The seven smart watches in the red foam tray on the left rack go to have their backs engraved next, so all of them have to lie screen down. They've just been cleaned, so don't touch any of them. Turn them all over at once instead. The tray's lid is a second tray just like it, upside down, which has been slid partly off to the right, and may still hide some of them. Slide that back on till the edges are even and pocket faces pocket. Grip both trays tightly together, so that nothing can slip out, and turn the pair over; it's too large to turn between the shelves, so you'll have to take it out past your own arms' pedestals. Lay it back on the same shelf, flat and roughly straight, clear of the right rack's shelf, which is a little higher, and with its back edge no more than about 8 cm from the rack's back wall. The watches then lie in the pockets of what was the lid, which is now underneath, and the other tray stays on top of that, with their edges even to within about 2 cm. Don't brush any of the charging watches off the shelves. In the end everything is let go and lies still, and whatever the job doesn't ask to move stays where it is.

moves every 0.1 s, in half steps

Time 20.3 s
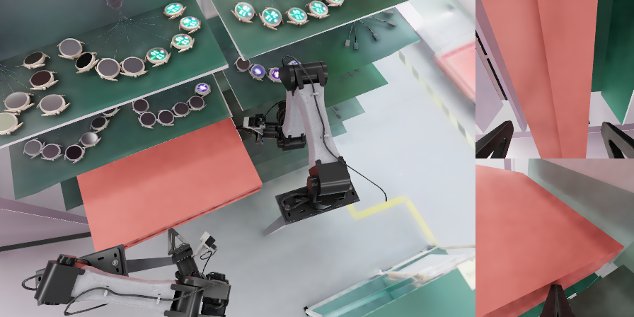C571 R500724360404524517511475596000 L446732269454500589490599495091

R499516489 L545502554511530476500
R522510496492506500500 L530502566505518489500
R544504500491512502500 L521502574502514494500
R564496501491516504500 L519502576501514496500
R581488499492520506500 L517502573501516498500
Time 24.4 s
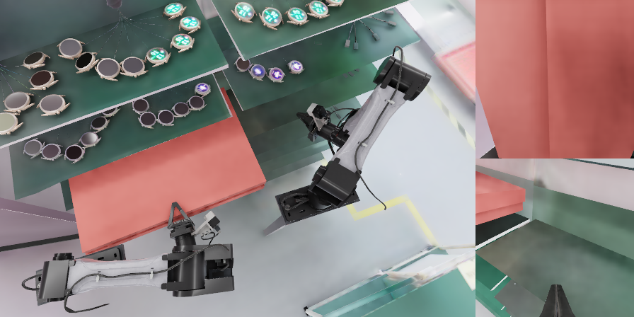C571 R556713369426522564562484577000 L454710288470502595498600497060

R558454479462520527500 L555398517488526528490
R549450474459520528500 L557416518491526525490
R545452473457520528500 L559428518494526523490
R539452471453518527500 L562436517499526520490
R537450473452516524500 L566436518501526519490
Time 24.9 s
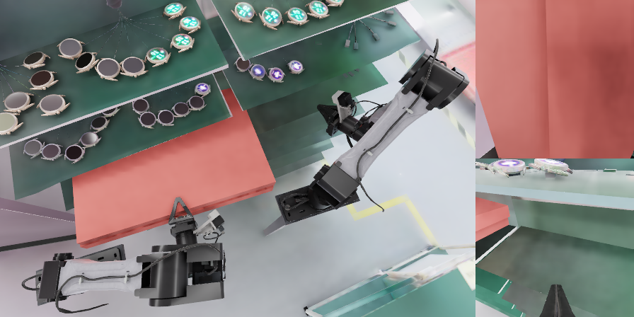C571 R570700369434526570573500568000 L459701289476510597499599489060

R528446473452514522500 L571432522505524518490
R528442474455514519500 L575424523508524515490
R527438476456512515500 L577412528509520511490
R529436479457512513500 L578400532510518509490
R526432480458510511500 L583384537510516503490
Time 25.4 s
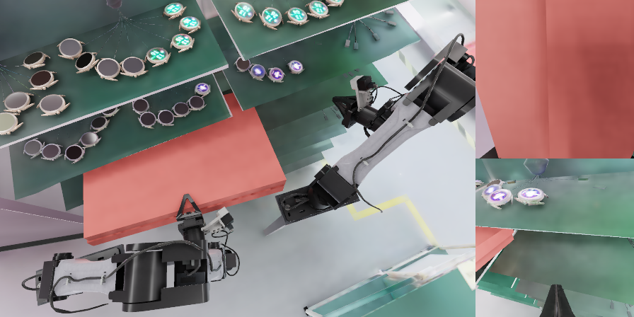C571 R577687367439536571578511562000 L465697290478519596502598481060

R522428481460510510500 L588372543511514499490
R514426479461508506500 L591348548507512496490
R512422480462508502500 L590328552504510493490
R507420481465508499500 L576312554498508491490
R505418481466508495500 L567304558493506488490
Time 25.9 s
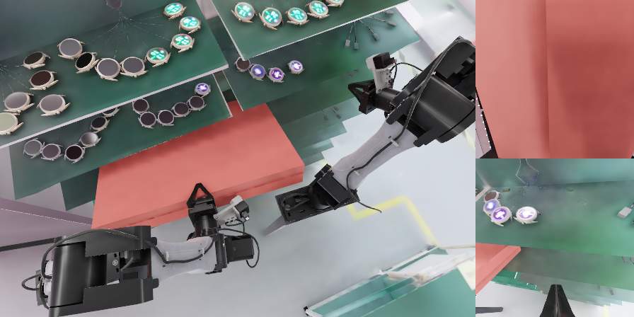C571 R584668367447551568582511556000 L477684293481546587515589457060

R497418482467506491500 L554306554492504485490
R494416484470506488500 L539308548490502485490
R485416486471504484500 L525328538490498491490
R483418485472504482500 L518344534489494493490
R481420486474506480500 L520358534490492497490
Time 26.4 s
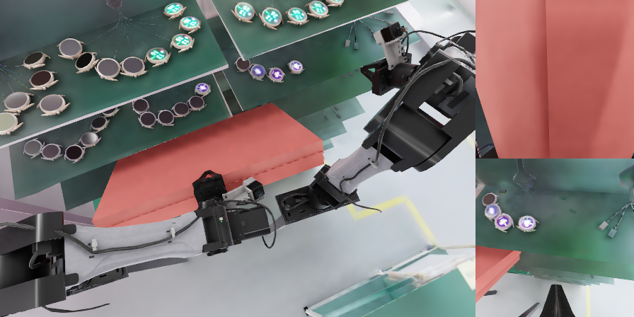C571 R584649368459564565585501553000 L485667294485570569527571434060

R479422486475506479500 L521364537490494499490
R475424485477508477500 L526364542490490491490
R473422484480508476500 L531372546492484485490
R469424485484508475500 L533388538488478476490
R469426485486508475500 L534400528482472468490
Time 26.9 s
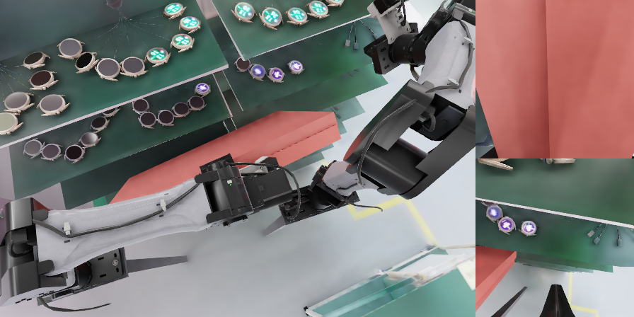C571 R578632368472573562583487553000 L493652295487586549542550424060

R463430484487508478540 L528398505477466456490
R461432483489508478540 L526390488475460448490
R453434481492506483540 L516404463473454449490
R448436477495504486540 L510418442468450452490
R443440474499502489540 L498422423465444455490
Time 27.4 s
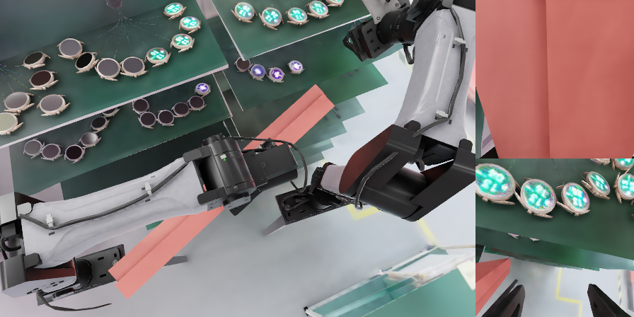C571 R566618366480576562580476556073 L496646287495597523571519432060

R438444470500500492527 L492412409463440453490
R434446469499498496510 L484398400470434450490
R432446469501496498500 L483392389474432449490
R430448466502494501500 L478402392486432455490
R428450461501492502500 L475420402494432461490
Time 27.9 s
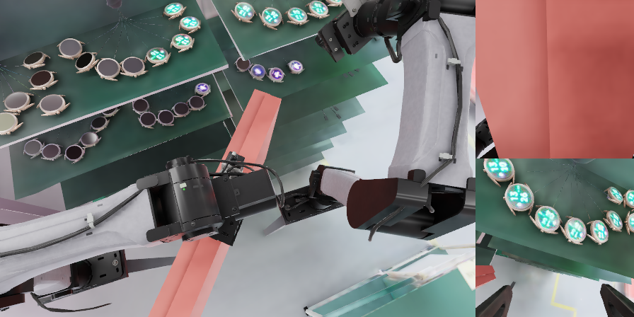C571 R549608361475574563573472562091 L489640266503600505594499465060

R424452458500488506500 L474446412500434471490
R424452458500486506500 L476462423502432478490
R425456457500484508500 L475480433501430488490
R423458454497482510500 L469492438499428496490
R422460452497482512500 L462500465496422505490
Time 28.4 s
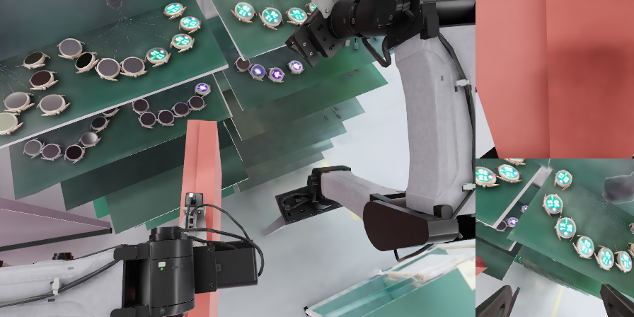C571 R531600352460570559563474573091 L481643248495600504600504505060

R421462449495480511500 L450504484492416512490
R421466447493478511500 L450500501489416516490
R424466446491476510500 L453502506486420519490
R424470446489474509500 L460502518483424518490
R422474445487472509500 L465508522479426517490
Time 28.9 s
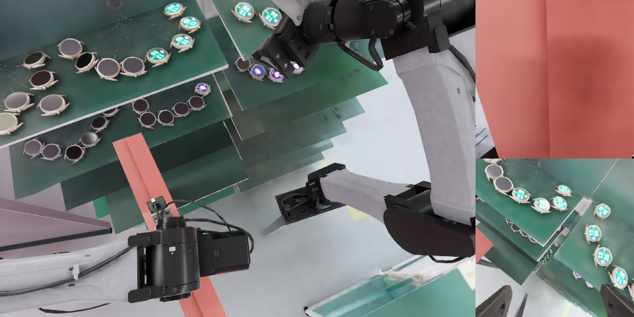C571 R513593340443568547547480586091 L473649250483598495584517552060

R417484446481472507500 L466512534473428515490
R415490446480470505500 L465512544471430515490
R414496443479468502500 L461502560469434506490
R413498441479468500500 L456492569471436500490
R411508438478468498500 L438482576477438494490
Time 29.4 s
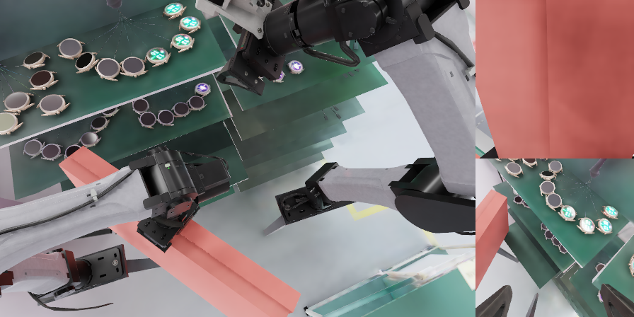C571 R495592328433570524524489597091 L464654266482595476548530583060

R410514436477468494500 L426476579482442489490
R405528432478466488500 L396464569494448486490
R399538431480466484500 L373446561505450483490
R397554428483466479500 L360428534520456479490
R399562429488468476500 L354420518531458479490
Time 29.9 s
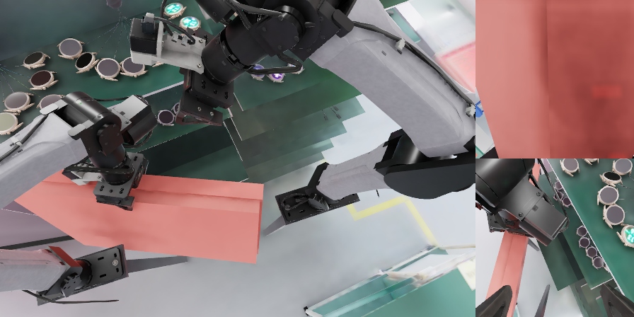C571 R476601312437578496496501600091 L440651283499597475507525597060

R406568435495472474500 L367430509540466484490
R411572440503476474500 L383444511543470487490
R422578452511478474500 L408460510541478488490
R431582458518478474500 L427468515541482488490
R445556473515484481500 L443486505526484497490
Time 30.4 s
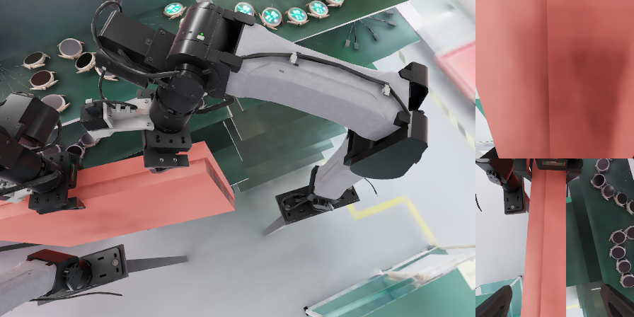C571 R462617296456588484475505597091 L417645282507600494479507597060

R455532481513490491500 L451498499514482502490
R469506498511496499500 L471496507512490503490
R478496506508498502500 L486490513514498502490
R478498511508500502500 L496480522519504499490
R480500511506500500500 L502478523519504497490
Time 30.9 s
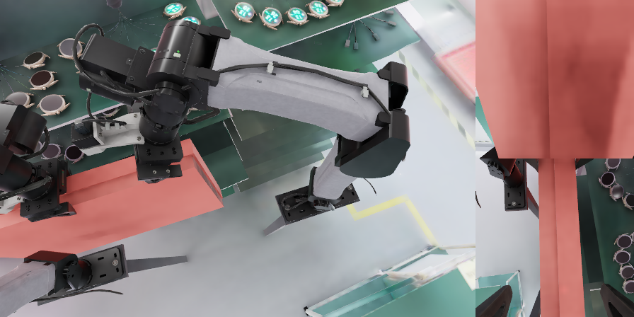C571 R460619294459590484472504596091 L412648279504600492471508595060

R480502511506500500500 L502478523520504495490
R480502511506500500500 L502478523520504495490
R487506509 L502480521518504497490
R493506504 L502482521514504495490
L503486519509504496490
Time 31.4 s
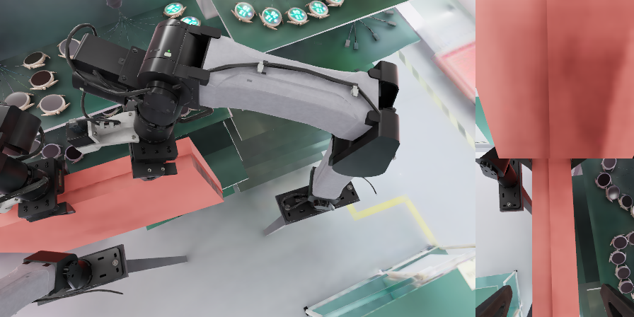C571 R458620295459590487473502596091 L411647280504600497472504596060

L504488516507504498490
L505490514507502498490
L506494510
L505498505
L504498501
